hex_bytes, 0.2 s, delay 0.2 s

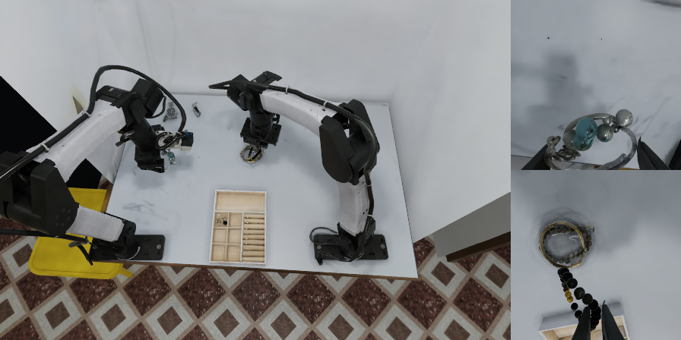R 17 769 470, 2 100 -1, 96 -2 -29, 8. L -263 740 416, 10 99 0, 12 -1 -99, 68. Camera 872, 0 89 46, 100 0 0

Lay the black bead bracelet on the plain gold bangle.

85B79F8237FF7FC77EF7E800800800800800800517
